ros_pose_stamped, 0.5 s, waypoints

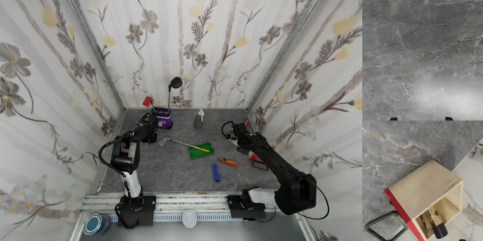R 277 -340 166, 32 -50 -81, 70 -44 55, 53. L 367 293 67, 13 24 -96, 3 -97 -24, 35. Camera -112 73 897, 63 -2 -78, -1 -100 1
right_pose: {position: {x: 0.2766, y: -0.3404, z: 0.1655}, orientation: {x: 0.849, y: 0.428, z: 0.034, w: 0.309}}
right_gripper: {position: 0.0527}
left_pose: {position: {x: 0.3672, y: 0.2931, z: 0.0670}, orientation: {x: -0.990, y: -0.007, z: -0.067, w: 0.122}}
left_gripper: {position: 0.0350}

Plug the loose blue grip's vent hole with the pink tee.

right_pose: {position: {x: 0.1932, y: -0.2033, z: 0.1165}, orientation: {x: 0.921, y: 0.206, z: 0.251, w: 0.213}}
right_gripper: {position: 0.0517}
left_pose: {position: {x: 0.3356, y: 0.3540, z: 0.0780}, orientation: {x: -0.911, y: -0.316, z: -0.195, w: 0.178}}
left_gripper: {position: 0.0358}
